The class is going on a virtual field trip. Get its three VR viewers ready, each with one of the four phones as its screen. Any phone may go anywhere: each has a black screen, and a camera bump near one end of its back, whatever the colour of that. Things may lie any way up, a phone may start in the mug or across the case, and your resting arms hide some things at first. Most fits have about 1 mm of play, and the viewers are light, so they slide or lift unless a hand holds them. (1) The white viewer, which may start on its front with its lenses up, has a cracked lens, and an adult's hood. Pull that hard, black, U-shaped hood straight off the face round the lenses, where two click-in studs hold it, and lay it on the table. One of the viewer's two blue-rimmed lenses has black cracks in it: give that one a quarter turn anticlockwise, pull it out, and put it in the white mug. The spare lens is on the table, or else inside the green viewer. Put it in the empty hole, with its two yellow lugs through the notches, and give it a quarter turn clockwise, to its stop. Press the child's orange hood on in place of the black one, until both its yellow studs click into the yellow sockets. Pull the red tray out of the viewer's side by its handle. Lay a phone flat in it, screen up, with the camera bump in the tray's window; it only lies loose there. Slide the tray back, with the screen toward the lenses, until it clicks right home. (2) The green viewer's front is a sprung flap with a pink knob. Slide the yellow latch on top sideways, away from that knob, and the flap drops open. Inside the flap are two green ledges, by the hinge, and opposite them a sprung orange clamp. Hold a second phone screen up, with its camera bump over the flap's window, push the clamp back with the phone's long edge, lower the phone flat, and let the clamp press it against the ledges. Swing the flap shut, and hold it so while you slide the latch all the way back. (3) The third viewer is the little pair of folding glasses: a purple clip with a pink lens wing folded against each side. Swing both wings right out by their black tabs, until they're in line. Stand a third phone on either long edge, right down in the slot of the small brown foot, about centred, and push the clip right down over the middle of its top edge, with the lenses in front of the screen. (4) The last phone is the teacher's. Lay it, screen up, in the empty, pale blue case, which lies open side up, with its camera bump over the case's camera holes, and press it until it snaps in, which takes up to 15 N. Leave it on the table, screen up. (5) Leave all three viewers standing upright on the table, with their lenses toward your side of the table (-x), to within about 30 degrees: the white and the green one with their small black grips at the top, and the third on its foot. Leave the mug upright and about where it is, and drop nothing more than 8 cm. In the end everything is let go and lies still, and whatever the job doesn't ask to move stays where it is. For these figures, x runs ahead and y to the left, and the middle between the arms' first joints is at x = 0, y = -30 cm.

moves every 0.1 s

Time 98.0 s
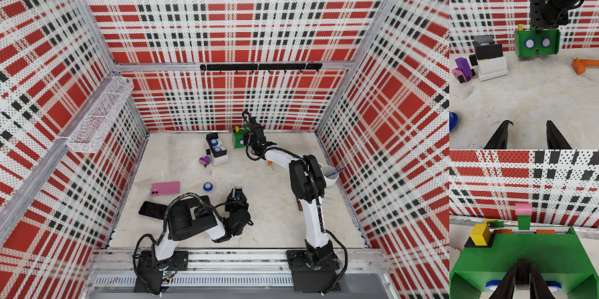C551 R533691433489547588599499513014 L514703351509514599600501491042

R497512495
R498514493
R500513492
R500509493
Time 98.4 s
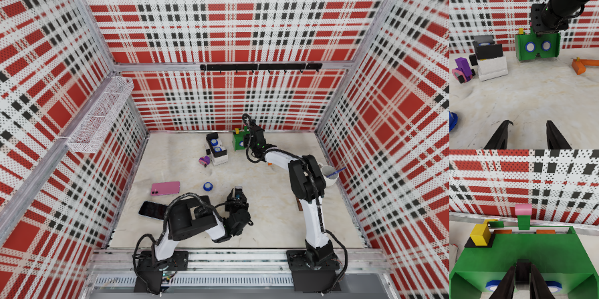C551 R534694432489546588599499513014 L514703351509514599600501491042

R500508493
R501510491
R501511490
R501513488
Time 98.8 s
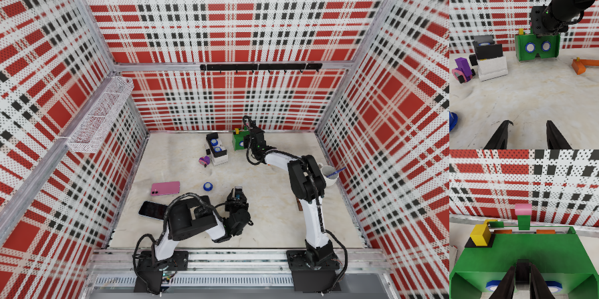C551 R534695432488543589599499513014 L514703351509513599600501491042

R501515487496501499490
R501517486495501499490
R502517486494501499490
R502520486493501499490
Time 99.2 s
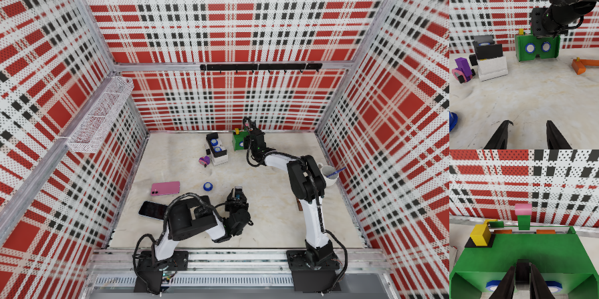C551 R534695431488541591599500513014 L514703351509513599600501491042

R502523487493500498490
R502525487492500498490
R502525487492500498490
R502527487491500498490
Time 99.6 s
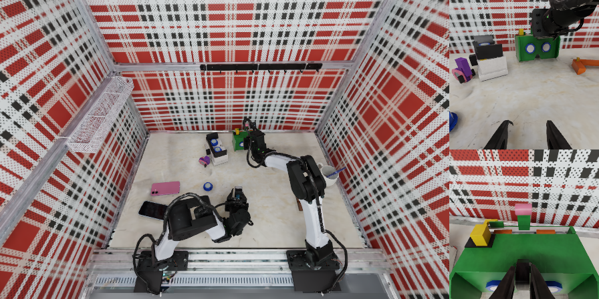C551 R534695431488540591599499513014 L514703351509513599600501491042

R502530487491500498490
R502531488491500498490
R502534487490500498490
R502536487490501498490
